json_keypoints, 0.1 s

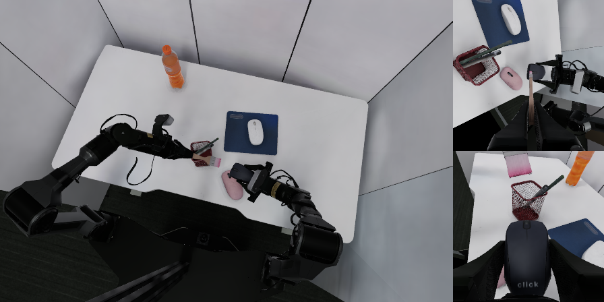R 274 -132 123, 28 82 -49, 96 -24 14, 53. L 266 52 255, 14 -74 -66, -13 -68 72, 5. Camera 51 -123 1105, 28 7 -96, 24 -97 0
{"right": {"points": [240.7, -230.7, 182.3, 239.1, -122.8, 118.2, 309.6, -140.8, 128.2]}, "left": {"points": [249.6, 140.8, 335.0, 264.2, 43.9, 264.5, 267.6, 61.0, 246.2]}}

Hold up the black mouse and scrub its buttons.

{"right": {"points": [216.0, -274.0, 162.9, 245.9, -176.8, 97.0, 276.3, -190.3, 99.4]}, "left": {"points": [249.5, 140.7, 335.0, 264.6, 45.7, 262.6, 267.2, 59.3, 248.1]}}
